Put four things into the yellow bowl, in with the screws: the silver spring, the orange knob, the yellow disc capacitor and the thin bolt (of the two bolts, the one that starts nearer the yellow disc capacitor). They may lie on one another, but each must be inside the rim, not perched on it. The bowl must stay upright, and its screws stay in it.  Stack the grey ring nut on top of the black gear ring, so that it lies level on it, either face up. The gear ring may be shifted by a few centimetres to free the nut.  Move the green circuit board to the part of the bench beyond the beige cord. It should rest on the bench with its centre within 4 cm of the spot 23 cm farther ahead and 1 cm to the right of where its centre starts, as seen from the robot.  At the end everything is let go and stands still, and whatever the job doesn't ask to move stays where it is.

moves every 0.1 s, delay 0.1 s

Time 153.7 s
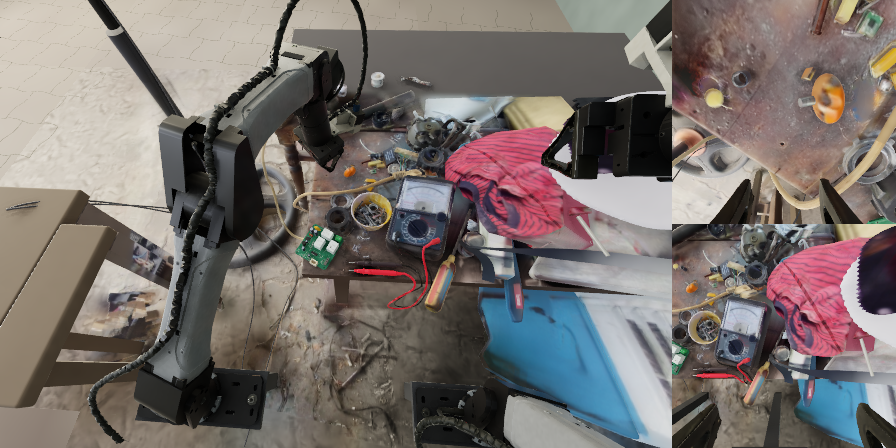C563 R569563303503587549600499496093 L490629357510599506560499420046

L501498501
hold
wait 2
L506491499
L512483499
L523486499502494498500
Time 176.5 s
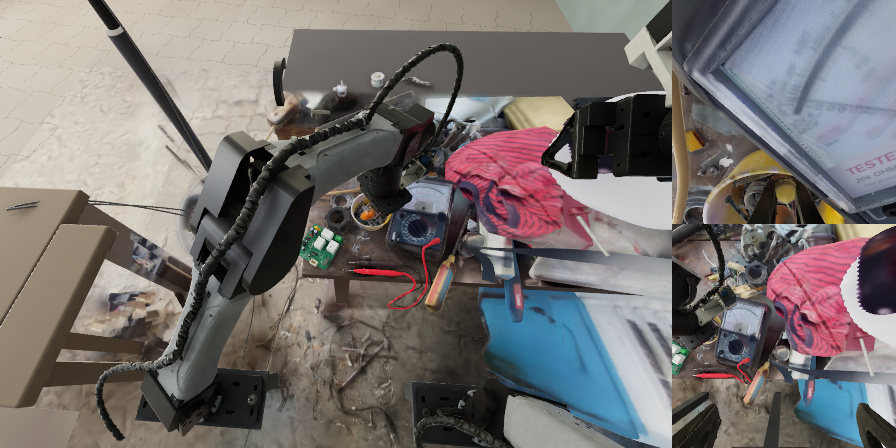C563 R569563303503587549600499496093 L523635329509599507553501415015

L497493498
L497493497
L497492497
L498492497
L498491498
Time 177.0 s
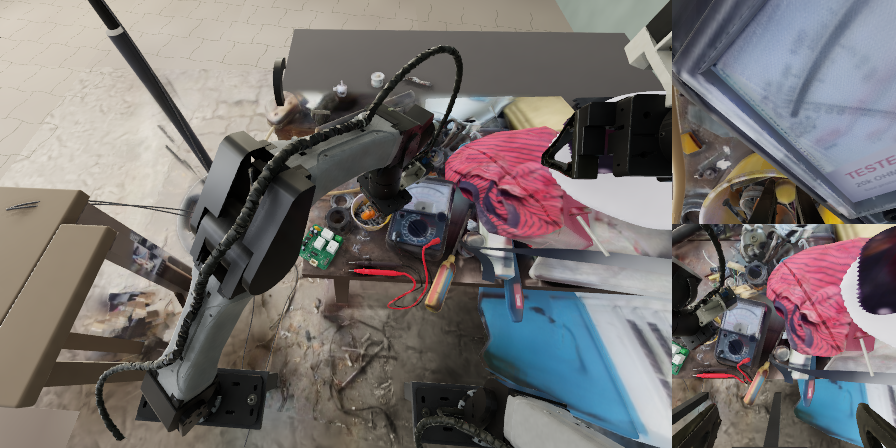C563 R569563303503587549600499496093 L523636329509599506553500415015

L498491499
L498492500
L499495501
hold
hold
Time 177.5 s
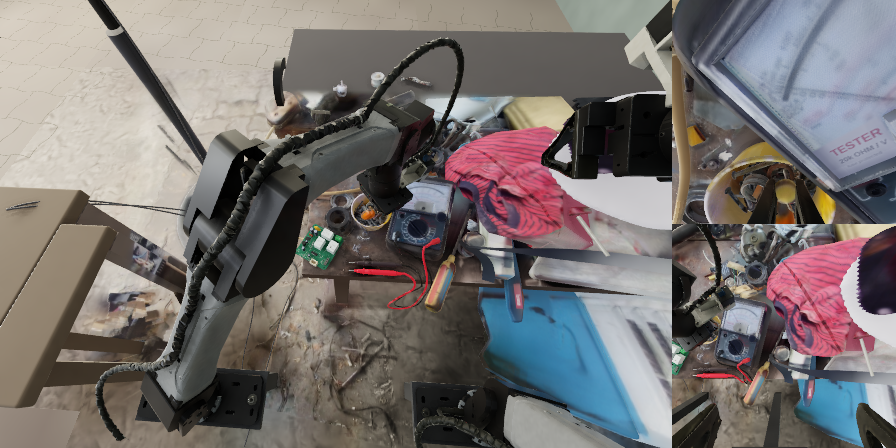C563 R569563303503587549600499496093 L523633328510599506552500415015

hold
hold
hold
hold
hold
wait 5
